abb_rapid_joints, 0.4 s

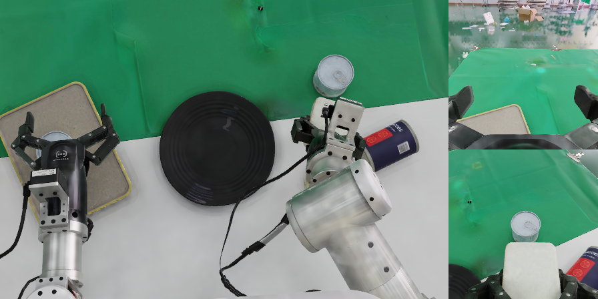R joints 24 5 -115 101 164 84 -42, 418 -201 127, 46 -21 -86, -41 -91 0, 75. L joints 1 -14 91 -91 -104 -1 -1, 503 257 216, 95 -2 -30, -2 -100 2, 119. Camera 197 23 1196, 19 -2 -98, -13 -99 0
T_ROB_R: MoveAbsJ [23.7,4.6,-115.4,101.1,164.5,84.4,-41.9], vmax, fine, tool0;
T_ROB_R: g_MoveTo 74.8;
T_ROB_L: MoveAbsJ [1.3,-14.3,91.0,-91.5,-103.5,-0.7,-1.1], vmax, fine, tool0;
T_ROB_L: g_MoveTo 119.2;

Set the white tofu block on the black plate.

T_ROB_R: MoveAbsJ [26.3,3.2,-114.6,84.4,164.3,70.8,-40.1], vmax, fine, tool0;
T_ROB_R: g_MoveTo 59.1;
